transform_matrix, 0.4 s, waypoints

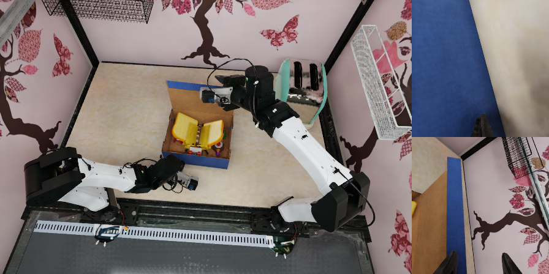R 343 -49 334, 67 66 -34, 50 -6 86, 44. L 195 64 39, 65 -40 -64, -54 35 -76, 0. Camera -184 -35 915, 50 1 -87, 6 -100 2
right matrix: -0.550 0.502 0.667 0.343 0.747 -0.061 0.662 -0.049 0.373 0.863 -0.342 0.334; gripper: 0.044
left matrix: -0.533 -0.543 0.649 0.195 -0.846 0.347 -0.405 0.064 -0.005 -0.765 -0.644 0.039; gripper: 0.000

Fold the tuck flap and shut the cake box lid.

right matrix: -0.347 0.825 0.447 0.346 0.739 -0.053 0.672 -0.048 0.578 0.563 -0.590 0.321
left matrix: -0.525 -0.548 0.651 0.194 -0.851 0.341 -0.399 0.063 -0.003 -0.763 -0.646 0.039
